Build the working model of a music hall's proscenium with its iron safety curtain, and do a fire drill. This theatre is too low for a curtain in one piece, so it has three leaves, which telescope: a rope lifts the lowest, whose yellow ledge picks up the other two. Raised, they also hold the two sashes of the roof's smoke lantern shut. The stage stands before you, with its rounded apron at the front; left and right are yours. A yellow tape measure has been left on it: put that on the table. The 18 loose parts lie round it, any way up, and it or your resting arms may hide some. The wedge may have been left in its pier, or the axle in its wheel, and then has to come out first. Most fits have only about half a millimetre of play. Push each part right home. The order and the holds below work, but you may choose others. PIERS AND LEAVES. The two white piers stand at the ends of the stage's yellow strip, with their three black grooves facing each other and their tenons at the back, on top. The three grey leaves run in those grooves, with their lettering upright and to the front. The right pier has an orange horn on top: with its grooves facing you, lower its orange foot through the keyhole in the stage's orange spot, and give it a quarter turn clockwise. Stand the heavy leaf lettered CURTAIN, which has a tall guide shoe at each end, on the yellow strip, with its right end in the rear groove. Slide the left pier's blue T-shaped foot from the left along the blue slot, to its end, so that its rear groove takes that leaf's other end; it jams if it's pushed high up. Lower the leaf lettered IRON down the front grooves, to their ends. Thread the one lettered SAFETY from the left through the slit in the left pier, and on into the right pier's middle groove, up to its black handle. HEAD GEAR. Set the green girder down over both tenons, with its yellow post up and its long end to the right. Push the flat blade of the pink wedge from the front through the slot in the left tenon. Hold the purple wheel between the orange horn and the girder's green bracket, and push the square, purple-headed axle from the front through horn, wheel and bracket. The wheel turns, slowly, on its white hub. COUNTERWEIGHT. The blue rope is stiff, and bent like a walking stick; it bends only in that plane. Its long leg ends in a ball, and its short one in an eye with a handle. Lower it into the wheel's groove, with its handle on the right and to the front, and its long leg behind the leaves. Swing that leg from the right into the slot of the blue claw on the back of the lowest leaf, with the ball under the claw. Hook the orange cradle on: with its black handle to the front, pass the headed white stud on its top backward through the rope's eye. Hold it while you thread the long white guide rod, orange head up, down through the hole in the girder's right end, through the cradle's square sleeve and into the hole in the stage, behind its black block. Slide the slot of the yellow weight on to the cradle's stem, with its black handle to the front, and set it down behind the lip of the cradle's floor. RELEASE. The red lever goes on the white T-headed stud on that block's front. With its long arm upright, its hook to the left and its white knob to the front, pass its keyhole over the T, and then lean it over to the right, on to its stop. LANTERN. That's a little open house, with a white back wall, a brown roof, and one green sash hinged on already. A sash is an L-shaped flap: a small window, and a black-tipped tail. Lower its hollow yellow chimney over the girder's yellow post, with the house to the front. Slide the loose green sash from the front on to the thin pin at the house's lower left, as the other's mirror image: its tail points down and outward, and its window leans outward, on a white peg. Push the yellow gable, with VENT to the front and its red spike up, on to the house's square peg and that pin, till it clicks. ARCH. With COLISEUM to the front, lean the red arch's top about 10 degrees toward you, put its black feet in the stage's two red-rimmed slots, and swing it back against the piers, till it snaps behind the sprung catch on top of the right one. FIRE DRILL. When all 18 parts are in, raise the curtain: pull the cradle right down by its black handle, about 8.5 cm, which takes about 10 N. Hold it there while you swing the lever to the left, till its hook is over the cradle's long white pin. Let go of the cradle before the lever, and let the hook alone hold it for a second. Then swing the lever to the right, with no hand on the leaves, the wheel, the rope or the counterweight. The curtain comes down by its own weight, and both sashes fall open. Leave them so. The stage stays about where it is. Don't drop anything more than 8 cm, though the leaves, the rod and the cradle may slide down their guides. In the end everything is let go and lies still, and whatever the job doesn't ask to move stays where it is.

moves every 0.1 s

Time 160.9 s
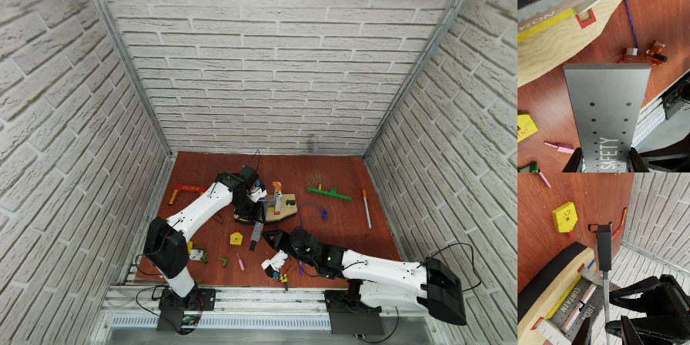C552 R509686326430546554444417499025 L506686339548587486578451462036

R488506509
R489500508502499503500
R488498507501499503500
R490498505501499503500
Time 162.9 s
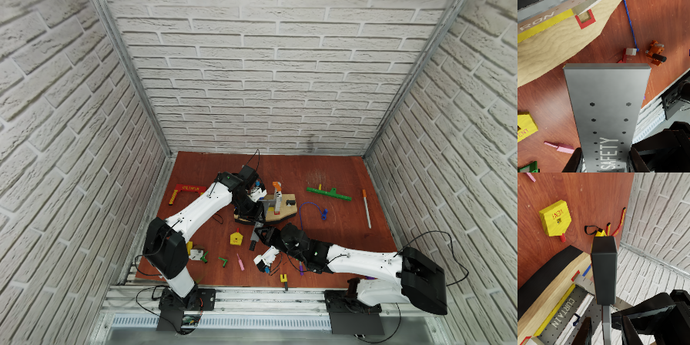C552 R503688330429544554446416498017 L506685339548587486578451461036

R501501500500500500476
R501501500500500500492
hold
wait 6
L500501500500500500514
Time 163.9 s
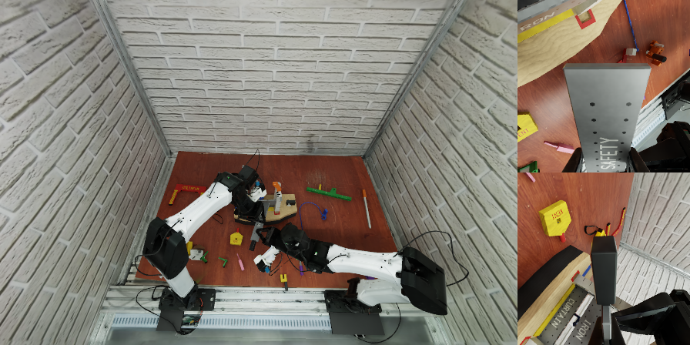C552 R503688330429544554446416498005 L506685339548587486578451462036

L500501500500500500510
L500501500500500500509
hold
hold
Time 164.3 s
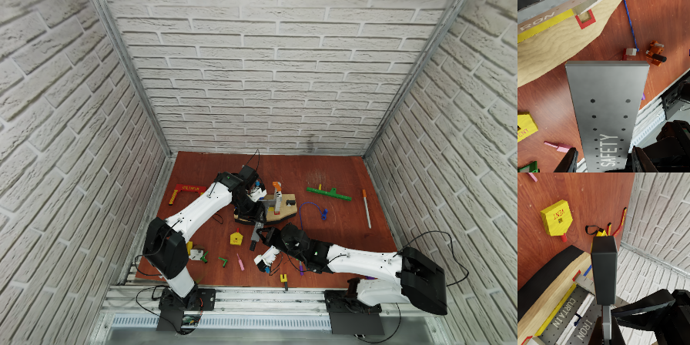C552 R503689330429545554446416498005 L506685339548587486578451462046

hold
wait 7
L490491495498502501500
L481482491496504502500
L480473492498508500500
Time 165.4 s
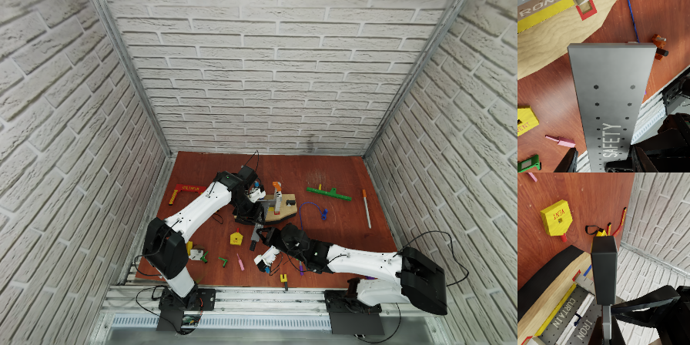C552 R503689330429545554446416498005 L504685338547587484578451462046

L482465499503510496500
R503500499494505503496 L486467499508515493500
R506500498489509507496 L488471497510518491500
R510500496485512510496 L488473494512522490500
